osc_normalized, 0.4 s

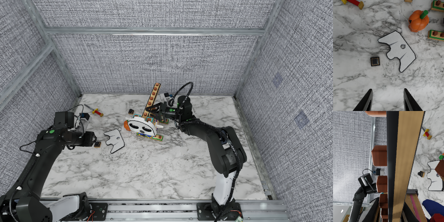R 396 23 243, 17 99 -3, 14 -5 -99, 26. L 283 303 164, 49 -13 -86, -13 -99 8, 44. Camera -128 -60 869, 64 -1 -77, 0 -100 1

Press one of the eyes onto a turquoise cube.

[0.076, -0.006, -0.021, 0.027, 0.134, -0.013, 1.00, 0.018, 0.043, 0.034, 0.046, 0.039, 0.077, 0.04]
